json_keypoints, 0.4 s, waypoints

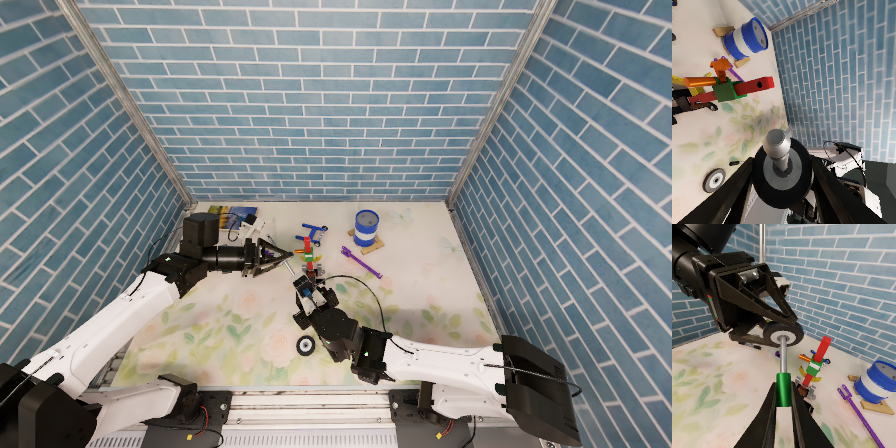R 226 22 237, 82 55 -14, 57 -81 14, 15. L 282 72 262, 20 -92 -34, -18 -37 91, 56. Camera -53 -58 801, 64 -1 -77, -1 -100 1
{"right": {"points": [127.1, -44.2, 253.9, 216.0, 35.8, 234.1, 235.8, 7.5, 239.1]}, "left": {"points": [257.7, 182.0, 302.9, 275.1, 57.6, 296.8, 288.6, 85.8, 228.0]}}

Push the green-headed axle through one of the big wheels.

{"right": {"points": [127.2, -44.1, 253.9, 216.8, 34.9, 234.2, 234.7, 9.4, 238.8]}, "left": {"points": [249.8, 175.7, 296.4, 269.1, 52.0, 290.1, 281.5, 78.6, 223.6]}}
